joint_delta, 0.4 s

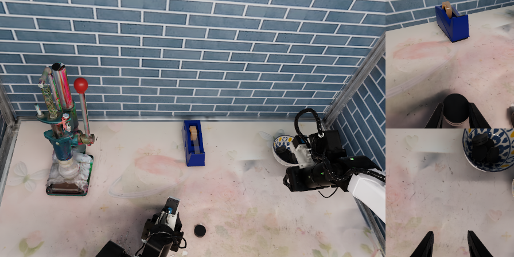R joints 6 100 80 -45 0 0, 414 -267 128, 41 3 -91, 8 -100 0, 44. L joints -35 110 29 58 -10 -3, 369 87 40, 84 -37 -39, -41 -91 -2, 33. Camera 3 194 888, 61 -19 -77, -12 -98 14

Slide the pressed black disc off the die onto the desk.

R500500500500500500499 L498566504563486484490
